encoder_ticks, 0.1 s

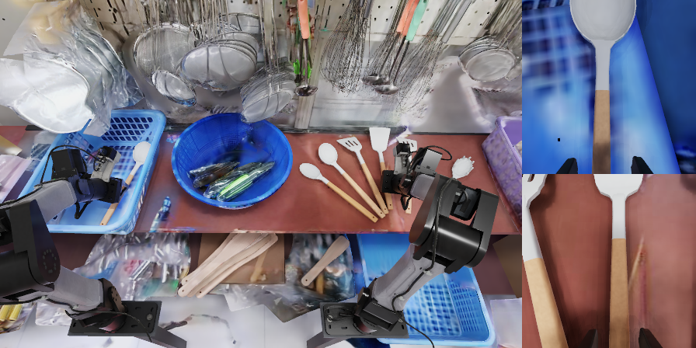R joints -26 102 53 -5 -13 -17, 399 -454 32, 62 -4 -78, -8 -100 -1, 32. L joints 19 87 44 -15 20 26, 349 375 56, 58 -15 -80, -24 -97 1, 40. Camera -119 -38 825, 56 -1 -83, 1 -100 2
1755,3209,2654,1997,1900,1851,32,2262,3034,2554,1882,2275,2348,40

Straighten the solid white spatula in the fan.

1766,3242,2664,2031,1916,1869,32,2262,3034,2554,1882,2275,2348,39
